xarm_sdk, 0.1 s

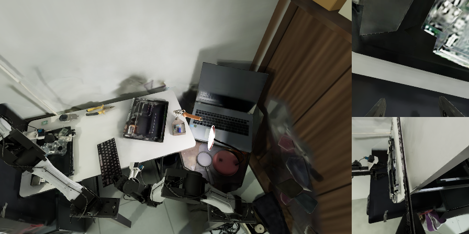R 128 247 24, 46 84 -28, -7 -28 -96, 9. L 253 715 63, 4 17 -98, -84 -53 -13, 68. Camera -143 -48 948, 57 1 -82, 3 -100 1
right.set_servo_cartesian([127.8, 247.0, 24.3, -106.1, -3.8, -27.4])
right.set_gripper_position(79)
left.set_servo_cartesian([253.2, 715.1, 63.3, -172.7, 7.0, -56.6])
left.set_gripper_position(612)

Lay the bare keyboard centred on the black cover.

right.set_servo_cartesian([127.8, 249.1, 49.2, -105.5, -0.5, -28.1])
right.set_gripper_position(0)
left.set_servo_cartesian([253.1, 715.1, 63.3, -172.8, 7.0, -56.7])
left.set_gripper_position(614)
